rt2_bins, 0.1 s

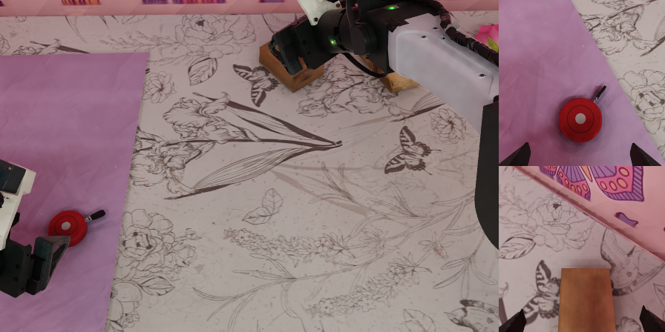R 605 -33 92, 60 49 -64, 64 -77 1, 89. L 292 298 71, 68 -29 -68, -40 -92 -1, 77. Camera -3 -1 703, 53 5 -85, 2 -100 -4

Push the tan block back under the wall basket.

0 121 123 128 128 128 128 5 128 128 128 128 128 128 39
